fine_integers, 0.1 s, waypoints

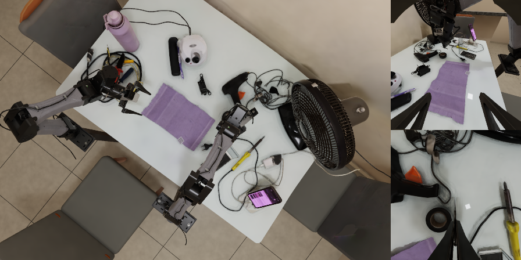R 511 -281 70, 35 -14 -92, -34 -94 2, 6. L 313 81 194, 24 -90 -37, -96 -27 2, 91. Camera 296 -205 1320, 6 4 -100, 62 -79 0
51054,-28126,7032,29601,-5068,5837,566,31282,8131,19358,17191,-12934,11443,9118

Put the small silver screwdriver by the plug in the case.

48416,-26382,11032,29490,-5416,6403,46,31259,8114,19350,17285,-12947,11418,9180
